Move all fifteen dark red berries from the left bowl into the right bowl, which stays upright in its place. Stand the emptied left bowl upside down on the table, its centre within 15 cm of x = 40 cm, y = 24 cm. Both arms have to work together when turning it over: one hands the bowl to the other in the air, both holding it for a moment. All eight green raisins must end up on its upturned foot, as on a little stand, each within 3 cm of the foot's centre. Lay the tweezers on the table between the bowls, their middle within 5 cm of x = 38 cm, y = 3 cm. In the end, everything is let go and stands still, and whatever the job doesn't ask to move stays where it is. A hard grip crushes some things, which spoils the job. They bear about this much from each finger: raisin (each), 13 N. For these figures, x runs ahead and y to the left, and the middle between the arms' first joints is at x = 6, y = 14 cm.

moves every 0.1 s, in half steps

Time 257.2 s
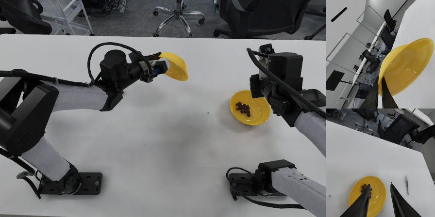C562 R581633352523562575593464501039 L496630372568511573537581454003

R549498506484498512500 L495520476520500527497
R567500510481504512500 L495520474523500530497
R540494510490498510500 L497512480518500524497
R540494510488496511500 L494510479520500523497
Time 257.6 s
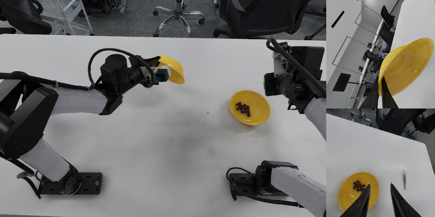C562 R592636351523572565595470500039 L495632370566513574526588461003

R552496509484498512500 L495512476521500524497
R570498510481502512500 L495518474521500529497
R544494512489498508500 L496516478518500524497
R544494512490498507500 L494514479521500524497
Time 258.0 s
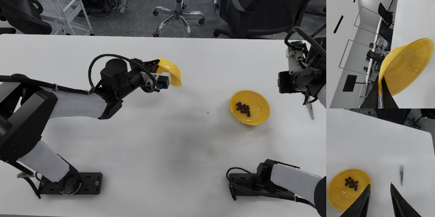C562 R603638351522581555597475499039 L494634368564514576517594469003

R556494511487500510500 L493514478522500526497
R577500510483504510500 L494518475521500529497
R553496511490500507500 L494514479517500522497
R551496512489500506500 L494514479518500521497
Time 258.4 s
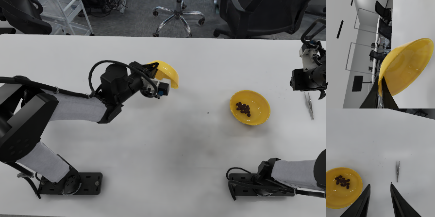C562 R614640351520587545598479497039 L493635366562513577507597478003

R560496510486500508500 L493518478518500521497
R580500510482504509500 L494524475520500523497
R557500510489502506500 L494524479514500519497
R556500511489502506500 L493530480512500516497
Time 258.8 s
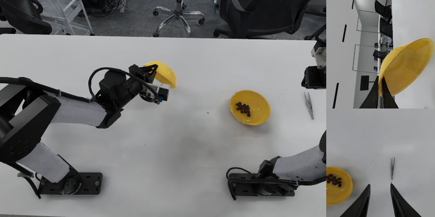C562 R624642351518593533598483495039 L492635364560509579501599487003

R563498508486504508500 L493538480512500513497
R574502509485506506500 L494548479510500513497
R562504509488504504500 L496560481504500515497
R550504507491502504500 L494556482501500512497
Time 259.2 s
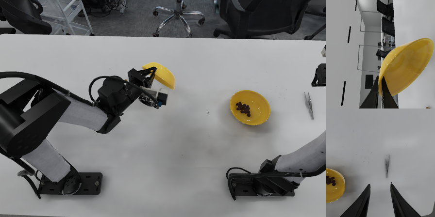C562 R634643351514596524599487493039 L491637362559504580500600495003

R544504505490502503500 L495550484503502508497
R541508505491502502500 L495550484500502507497
R535508504491502502500 L497552482499502508497
R531506502494502502500 L498544484498502507497
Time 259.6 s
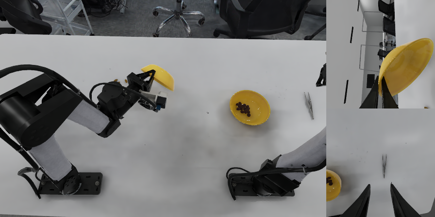C562 R639645352511598518599490492039 L490639361559501581501600498003

R530504500496502501500 L499542486498502507497
R527504500494502499500 L499540486498502507497
R526504501 L498540484498502507497
R526504501494502499500 L498540484498502507497
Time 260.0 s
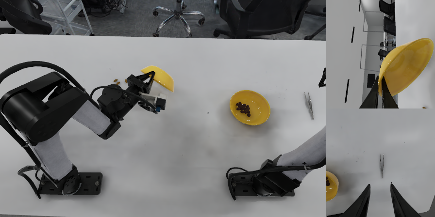C562 R642646352511598516599490492039 L490641361559499581502600500003

R523502498 L498538487498502507497
R517500500 L500536487496502508497
R513500500 L500532487496502508497
R510498500 L499530488496502508497
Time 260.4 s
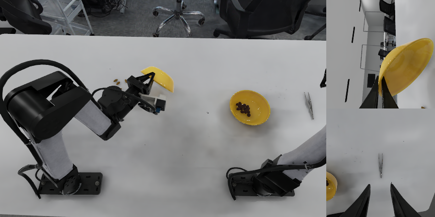C562 R643647352511598515599491491039 L490641361559498581503600500003

R510498500 L499530488496502508497
R510498500 L500530487496502508497
R509500498 L500522490498502507497
R504502499 L501512494
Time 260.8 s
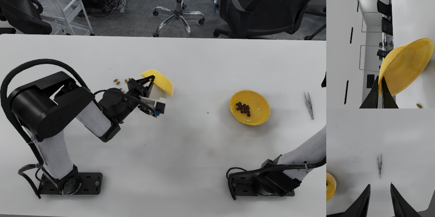C562 R644646352511598514599490491039 L489644359560501580500600499003

L500504497
L502504499
L502504499
L500504500
L500504500
L500504500
L500504500
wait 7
R507528500494502505500 L493504490500500500514
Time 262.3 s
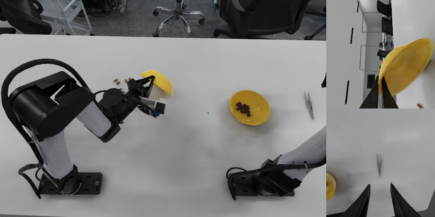C562 R645647352511598514599490491039 L489645359560501580499600499005

R516558498487502510500 L486506481500500500507
R518570497486502511500 L484506479
R512548493489502506500 L484494479498500501510
R506514498 L483492478495500504512
